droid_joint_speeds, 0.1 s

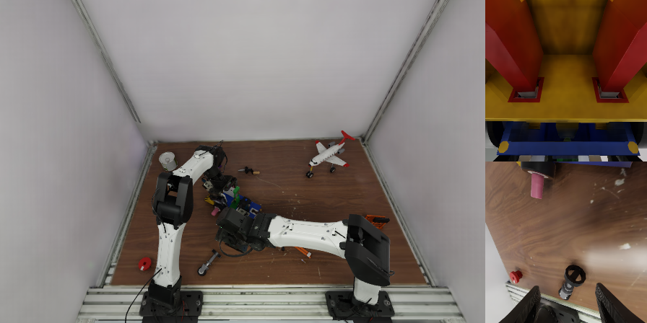R joints 68 107 78 -28 3 85, 185 128 99, 25 47 -84, -24 -81 -53, 60. L joints -16 131 107 -77 28 -72, 368 123 53, -28 -41 -87, 85 -52 -3, 72. Camera -110 37 879, 64 3 -77, 1 -100 -4

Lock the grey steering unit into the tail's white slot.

[-0.19, 0.45, 0.55, -0.42, -0.80, 0.47, 0.34, 0.00, 0.01, -0.03, 0.03, 0.00, 0.01, 0.33]
